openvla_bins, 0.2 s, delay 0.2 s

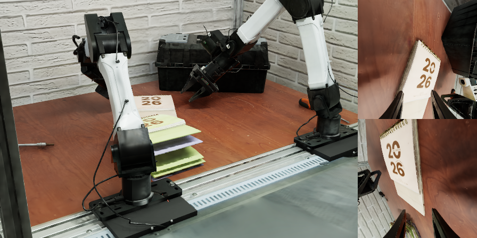R 30 -80 1488, -73 65 23, 69 67 28, 39. L -178 -87 1491, 47 37 80, 55 -83 7, 39. Camera 563, 1 -92 -39

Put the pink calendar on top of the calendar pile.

115 134 141 132 130 130 105 129 138 133 128 128 128 104
